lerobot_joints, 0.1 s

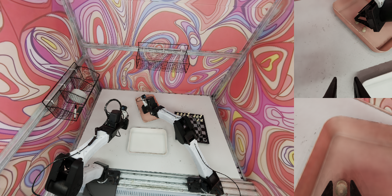R joints 38 149 119 -10 0 0, 534 104 35, 60 47 -65, 61 -79 -1, 23. L joints -14 69 36 -8 0 1, 336 218 134, 73 -19 -66, -25 -97 0, 22. Camera -93 53 882, 65 3 -76, 7 -100 3
{"right_j1.pos": 37.7, "right_j2.pos": 149.3, "right_j3.pos": 119.3, "right_j4.pos": -10.3, "right_j5.pos": -0.3, "right_j6.pos": -0.1, "right_grip.pos": 26, "left_j1.pos": -14.1, "left_j2.pos": 68.9, "left_j3.pos": 36.2, "left_j4.pos": -8.1, "left_j5.pos": 0.3, "left_j6.pos": 0.6, "left_grip.pos": 25}

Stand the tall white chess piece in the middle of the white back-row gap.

{"right_j1.pos": 37.5, "right_j2.pos": 149.1, "right_j3.pos": 119.3, "right_j4.pos": -10.1, "right_j5.pos": -0.3, "right_j6.pos": -0.1, "right_grip.pos": 26, "left_j1.pos": -14.1, "left_j2.pos": 68.9, "left_j3.pos": 36.2, "left_j4.pos": -8.1, "left_j5.pos": 0.3, "left_j6.pos": 0.6, "left_grip.pos": 25}
